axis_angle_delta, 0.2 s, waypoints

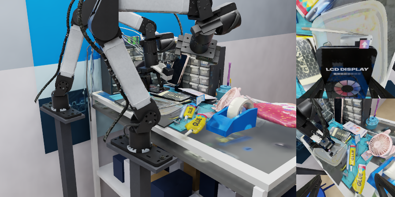R 256 -221 239, 56 56 -60, 58 -79 -20, 92. L 317 20 84, 6 -11 -99, -99 10 -7, 72. Camera -499 -768 405, 67 68 -31, 71 -70 0

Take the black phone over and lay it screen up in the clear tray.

right position: -0.4 0.3 0.2; rotation: 0.77 0.51 0.38 1.0; gripper: 9.3
left position: -0.9 1.1 -3.1; rotation: 0.85 0.37 -0.39 6.9; gripper: 6.1
